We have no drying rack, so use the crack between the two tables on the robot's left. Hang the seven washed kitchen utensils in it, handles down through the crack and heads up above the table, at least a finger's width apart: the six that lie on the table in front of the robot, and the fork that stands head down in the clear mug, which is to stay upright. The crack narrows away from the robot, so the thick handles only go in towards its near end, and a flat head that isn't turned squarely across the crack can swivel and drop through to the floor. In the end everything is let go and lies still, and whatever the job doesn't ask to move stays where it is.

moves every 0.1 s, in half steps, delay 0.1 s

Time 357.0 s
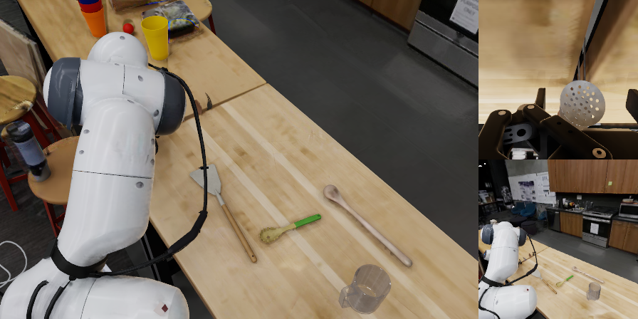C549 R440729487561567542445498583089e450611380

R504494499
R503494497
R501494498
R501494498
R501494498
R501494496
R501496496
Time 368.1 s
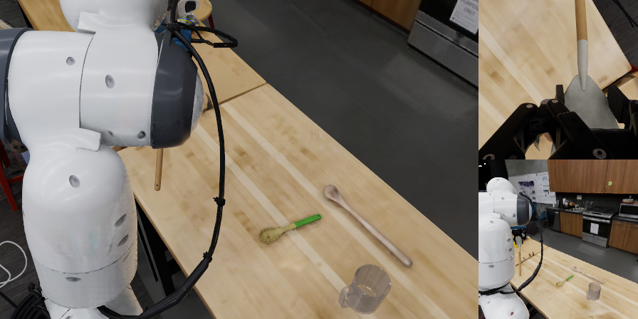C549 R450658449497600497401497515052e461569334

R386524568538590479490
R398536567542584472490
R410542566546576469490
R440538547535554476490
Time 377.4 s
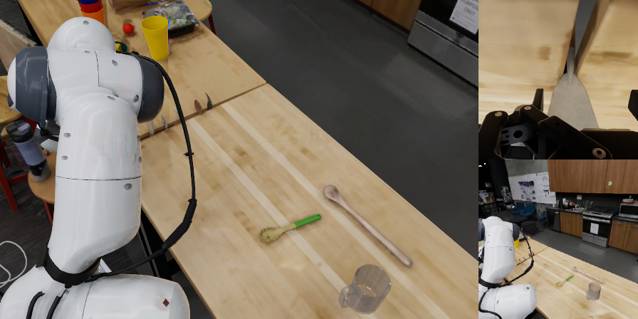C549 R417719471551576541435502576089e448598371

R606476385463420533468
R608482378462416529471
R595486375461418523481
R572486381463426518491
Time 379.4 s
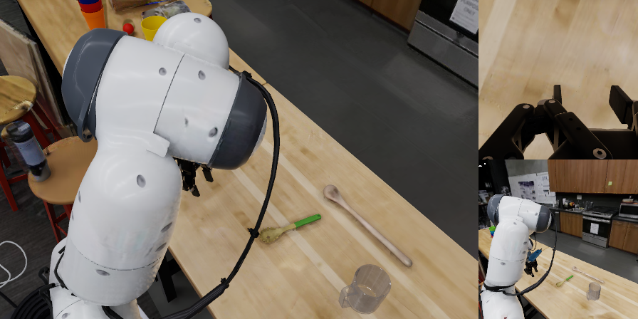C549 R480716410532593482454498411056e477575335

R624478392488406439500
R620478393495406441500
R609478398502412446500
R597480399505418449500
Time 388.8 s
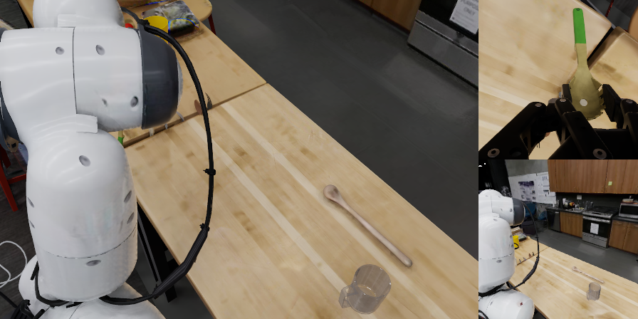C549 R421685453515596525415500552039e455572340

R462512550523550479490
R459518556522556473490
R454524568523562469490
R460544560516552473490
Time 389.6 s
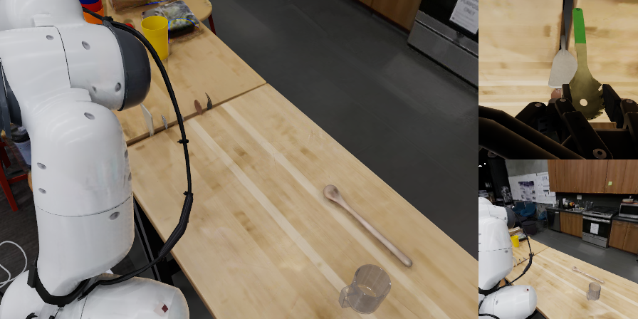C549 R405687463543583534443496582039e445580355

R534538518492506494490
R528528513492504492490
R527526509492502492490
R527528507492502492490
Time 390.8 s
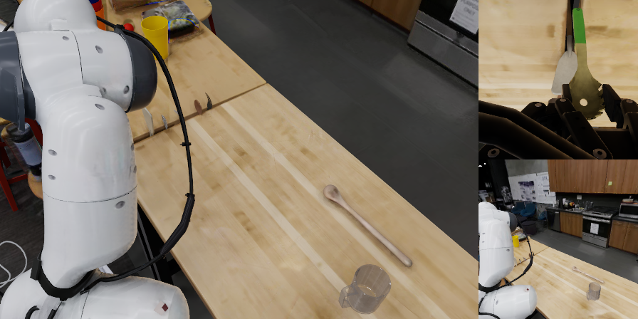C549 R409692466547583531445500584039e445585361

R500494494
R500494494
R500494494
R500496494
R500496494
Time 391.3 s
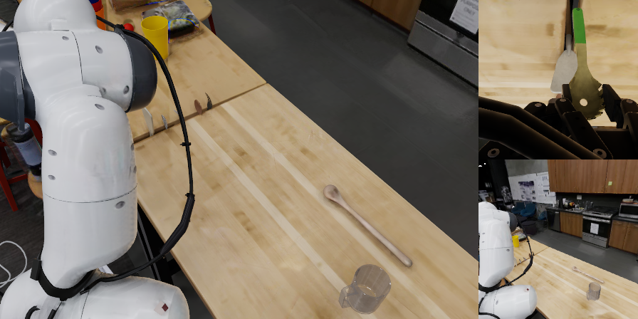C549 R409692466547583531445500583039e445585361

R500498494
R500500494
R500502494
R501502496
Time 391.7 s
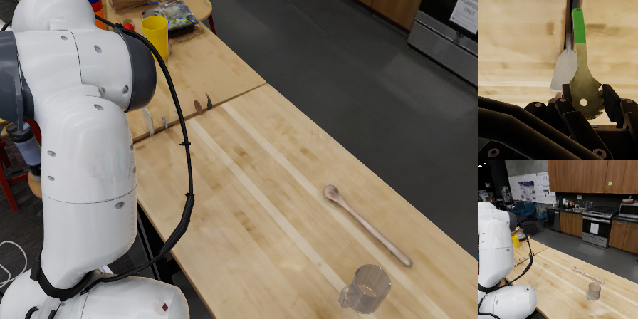C549 R409691465547583531444500583039e445585360

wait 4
R500502500
R500504500
R498510501
R499514502
R497522503
R497528505
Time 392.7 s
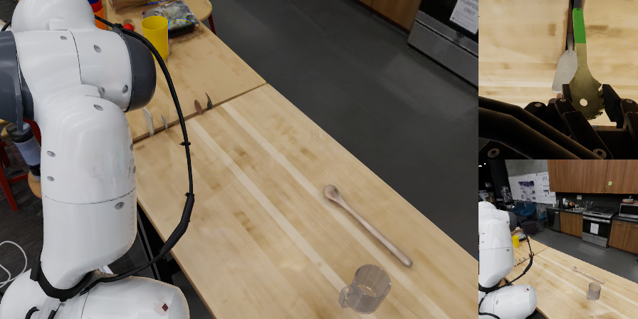C549 R409692465547583531444501583039e445585360

R496536507
R496540509
R498548515
R497552521
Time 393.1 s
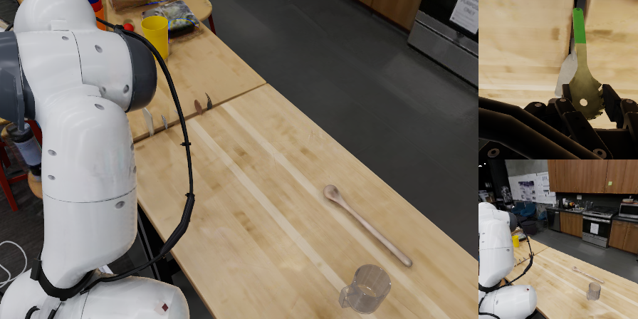C549 R410695463547583529445503583039e445586361

R502562532
R508574539
R518590543
R525600547
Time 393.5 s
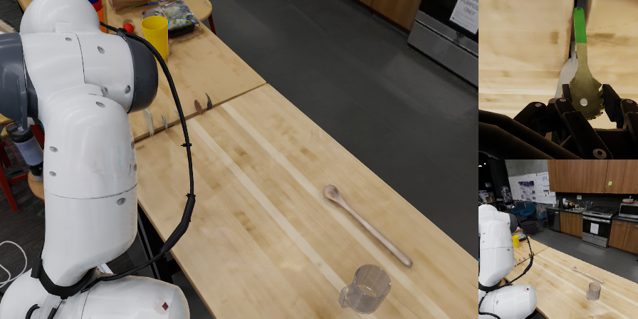C549 R412701465548583529445502583039e445589364

R528602550
R530600552
R526592549
R522586544
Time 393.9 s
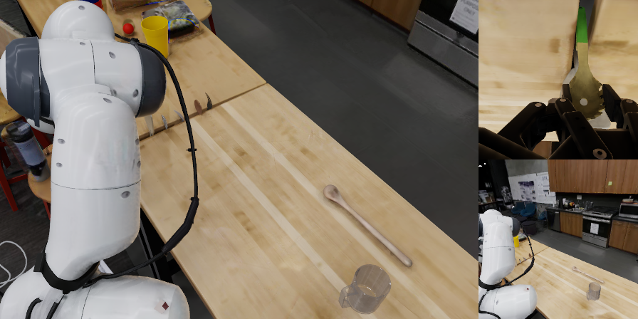C549 R418713470548583528445503583039e446595369

R513576534505500503490
R507570525505500503490
R501560518505498503490
R497554513507498502490
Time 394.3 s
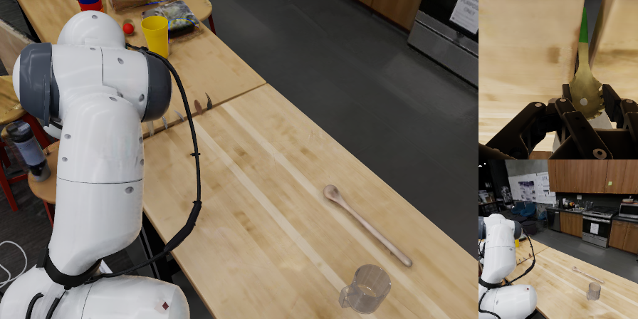C549 R421721471547584528445503584039e447599373

R497544511506498500490
R497536511
R495528512
R495524512
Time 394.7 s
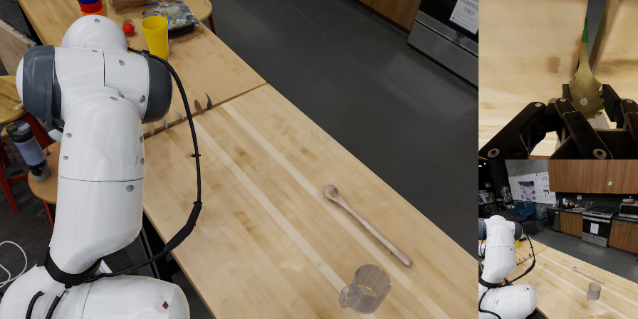C549 R421724471547583529445502583039e447601374

R497524511
R497524511
R495520512
R494516510
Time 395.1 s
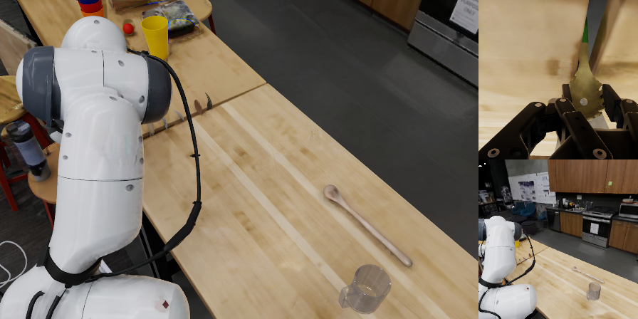C549 R421726472547583530445501583039e446602374

R496508507
R497502505
R499498504
R499496504
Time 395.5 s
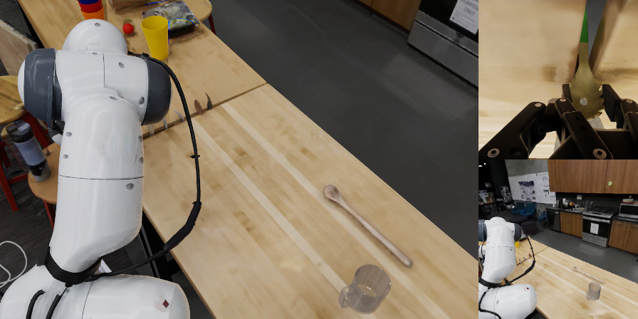C549 R421727473547583530445501583039e446603375

R499496504
R499496504
R499498502
R497498503
R497498503
R497498503
R497498503
R497498503501500502540
R497498503501500502540
R497498503501500502540
R501500496498500501536
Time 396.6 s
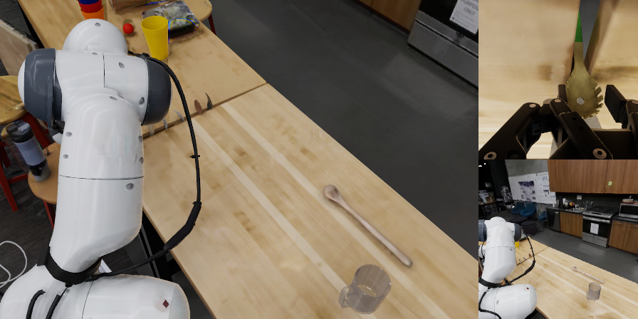C549 R420727474546583532444499583057e446603375

R504504491498500499526
R503504489498500499517
R504504491498500499507
R504502491
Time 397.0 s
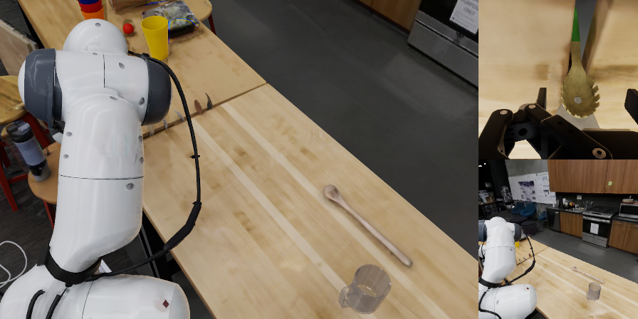C549 R420727474546583531445499583083e446603375

R504500493
R504498493
R505496495
R505496495
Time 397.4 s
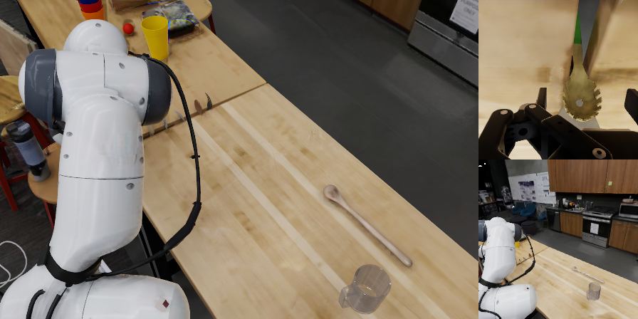C549 R420728473546583531444500583083e446603375

R505496497
R505494497
R505494497
R506494498
R501492496
R496492493
R481486484
R466480474
R449468464
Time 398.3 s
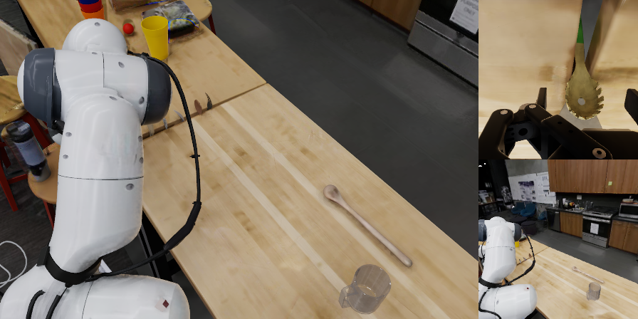C549 R419727472546583531444500583083e445602374

R436456455
R434442447497498503500
R436432445494492508500
R454438436484474519500
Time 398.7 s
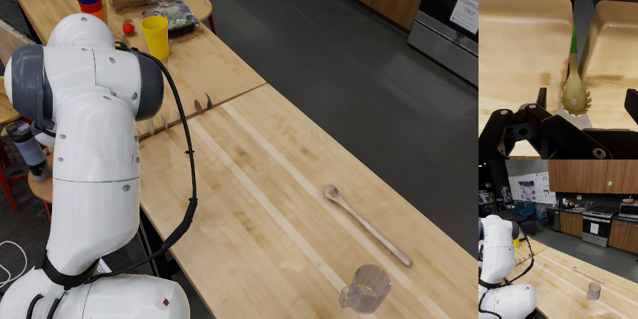C549 R409720466544584531442500582083e445597371

R471448429475456530500
R514466422464444537474
R554478417459438540474
R606486416460440536478
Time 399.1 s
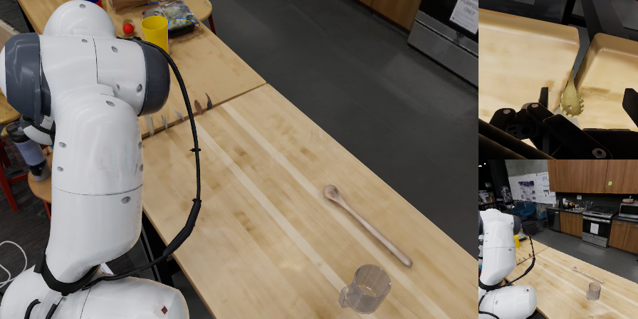C549 R408714456525594524425503566069e452588363

R637488416463442533488
R658488416466446528500
R663486421467446525500
R665486429466448521500
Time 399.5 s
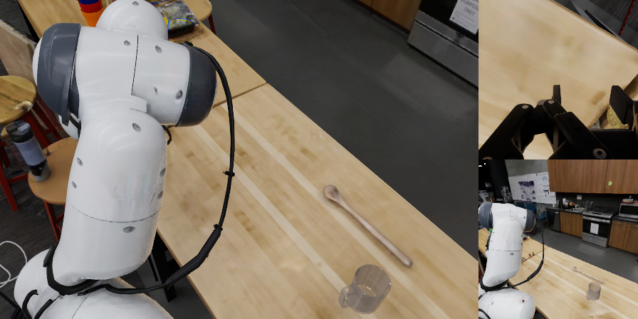C549 R432715444507600507410504543057e468582353

R665486437468448519500
R667486445465448516500
R668484453462448514500
R669482465461448510500
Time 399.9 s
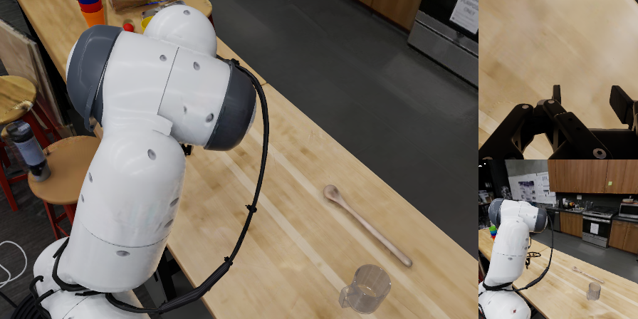C549 R461715432501599488402503518057e479581346

R668482480461450510500
R672490491461452510500
R680496499461452508500
R688504507462452504500
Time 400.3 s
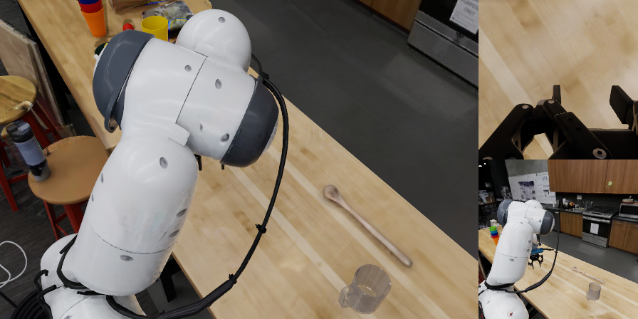C549 R488712425505594467400503493057e486584346

R694508512461450500500
R695512518462450496500
R694512522461452492500
R695510526461452488500
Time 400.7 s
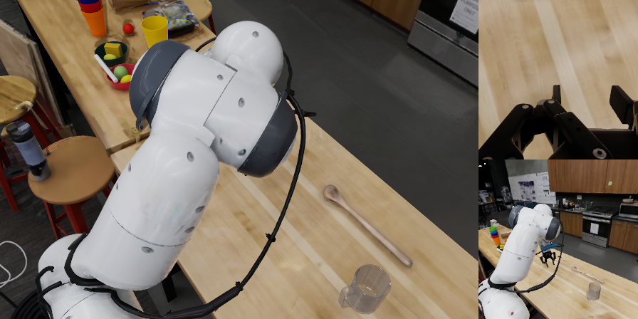C549 R518711421517586452405501468057e492593351

R698510528463452485500
R684510529467456484500
R671510529469460485500
R626510528478472489500
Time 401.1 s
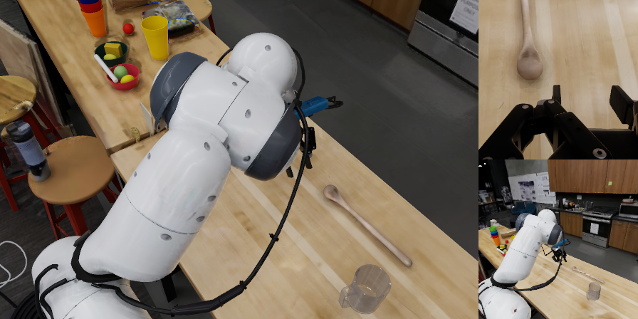C549 R545711421536574444416501446057e495602357

R588508526485482492500
R548508526490490494500
R527504524495494497500
R514504523
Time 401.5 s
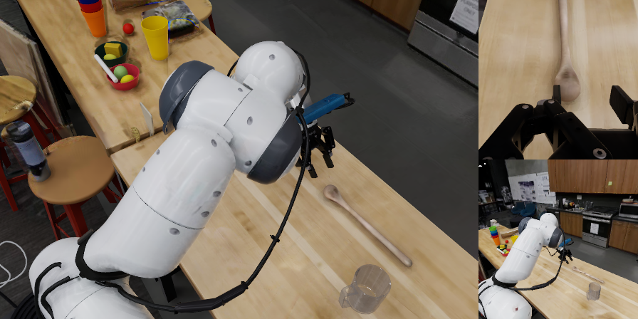C549 R555712422542570442419500441057e496606360

R511506520
R513506517
R512508515
R512508513
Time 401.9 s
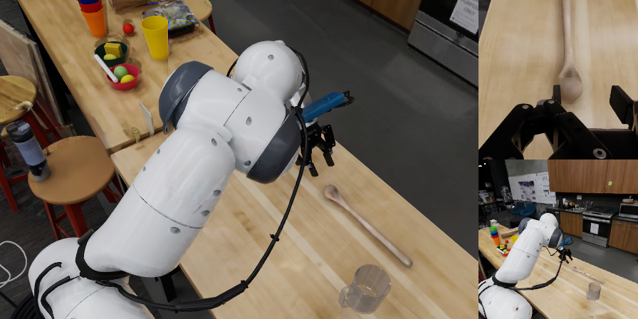C549 R555711423543570443420500440057e496608361

R507508511
R504504507
R503500503
hold
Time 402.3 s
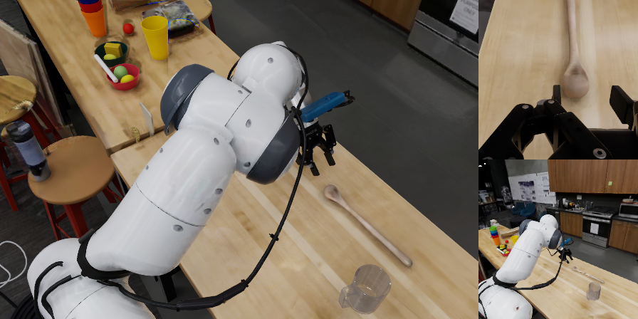C549 R556713425543569442420500440057e496610362

hold
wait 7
R500504494
R502510491
R509534481
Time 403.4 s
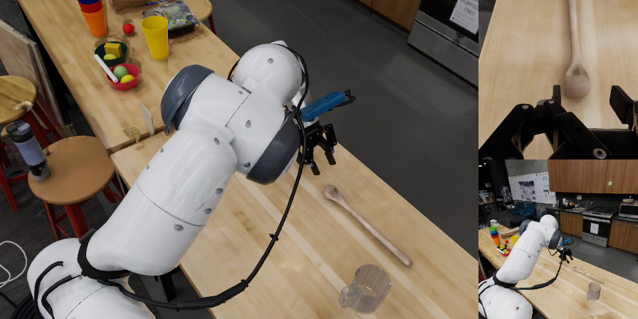C549 R557713425543569442420500440057e496610363

R517556471
R524574467
R528588466
R526582472506498498500
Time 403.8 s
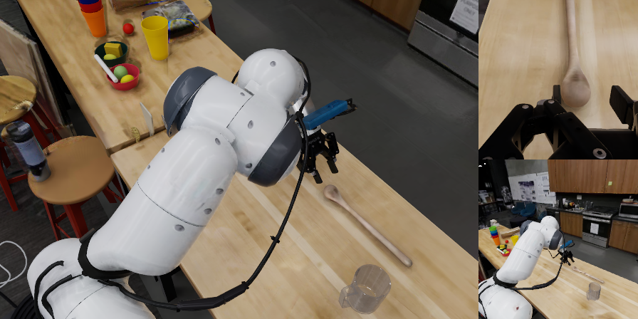C549 R559719420543568440420498439057e497611362

R520570480508500498500
R510550491508500498500
R504534499508500498500
R502522506510502497500
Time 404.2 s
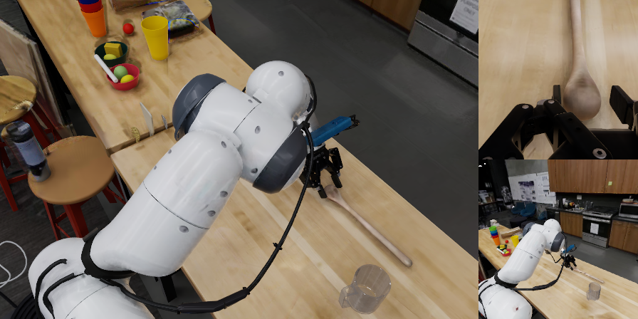C549 R562726416544567440421497439057e499614362

R500516506510502497500
R500516506510502497500
R500516506510502497500
R500516506510502497500
R501512504508502498500
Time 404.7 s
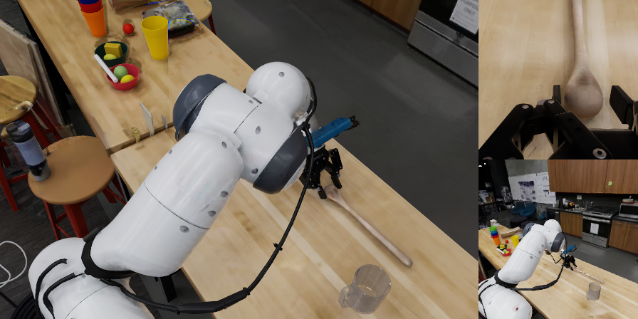C549 R562727417544568442421499439057e499614362

R500508500
hold
hold
hold
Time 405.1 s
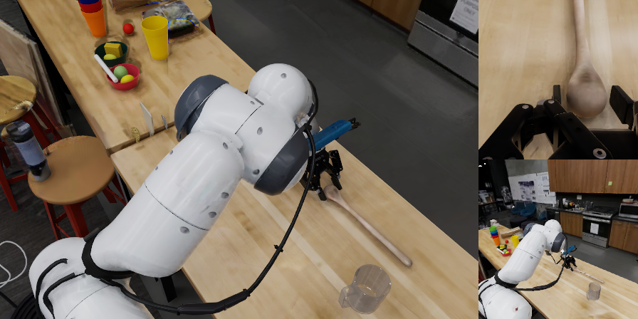C549 R562729417544569443420501439057e500614362

R499496502
R499496502
R498496501
R498496501
hold
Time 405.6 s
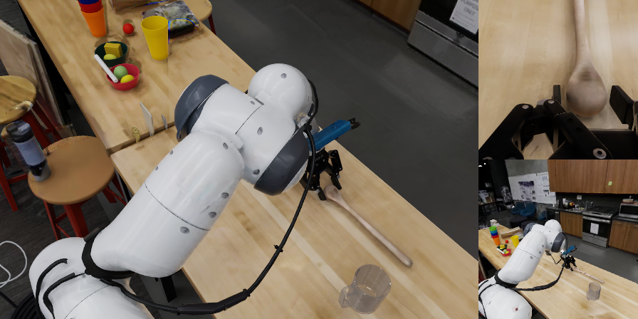C549 R562729417544569443421501439057e500614362

hold
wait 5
R499500498498500501460
R499500498498500501460
R499498498498500501460
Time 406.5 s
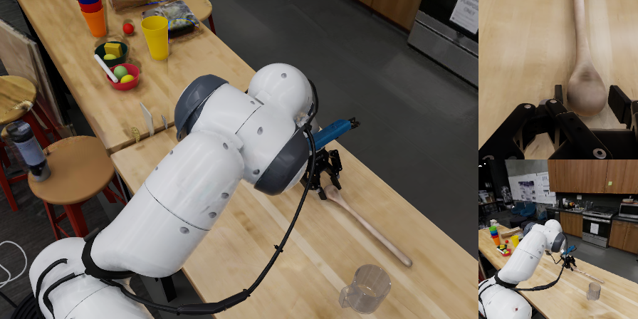C549 R562729417544569443421501439044e500614362

R499498498498500501460
R499498498498500501460
R499498498498500501460
R499498498498500501460
